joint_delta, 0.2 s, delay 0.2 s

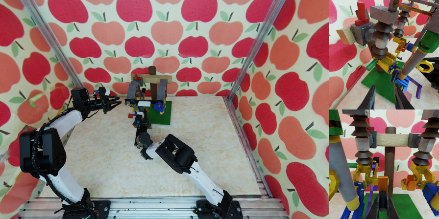R joints 54 142 84 85 55 -23, 442 61 177, 96 -9 26, -9 -100 2, 12. L joints 6 108 79 1 67 36, 478 208 242, 46 -87 -18, -89 -43 -18, 30. Camera -59 -56 798, 65 0 -76, 0 -100 0

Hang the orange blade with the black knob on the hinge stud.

R497507520532495503488 L500500500500500500499
